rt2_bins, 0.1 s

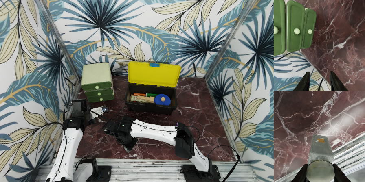R 133 110 104, 0 0 -100, -61 -80 0, 42. L 294 329 185, 64 6 -77, -71 -34 -62, 33. Camera -102 68 904, 61 -2 -79, -1 -100 1

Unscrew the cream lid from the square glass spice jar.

0 128 128 134 128 128 128 255 128 128 128 128 128 128 159
